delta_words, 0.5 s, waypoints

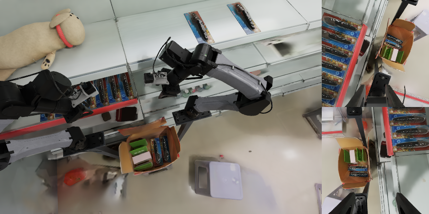R -5 569 316, -54 84 -5, -20 -7 98, 61. L -284 545 219, 35 90 25, 58 0 -81, 30. Camera 816, 0 92 39, 100 0 0

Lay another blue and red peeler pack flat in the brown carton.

R right 51 up 106 away 96 tipaway 4 cw 38 tipleft 9 open 1 L right 0 close 1
